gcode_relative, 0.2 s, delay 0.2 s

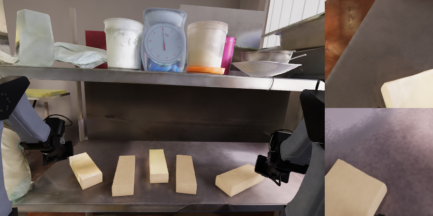R 314 -467 73, 71 -36 -61, -54 -83 -13, 0. L 423 401 74, 76 21 -62, 36 -92 13, 0. Camera -235 0 441, 98 -5 -20, -4 -100 4

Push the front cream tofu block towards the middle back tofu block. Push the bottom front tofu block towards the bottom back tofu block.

T1 G91 G1 X1.7 Y-0.5 Z-14.3
T2 G91 G1 X0.5 Y-3.1 Z-14.9
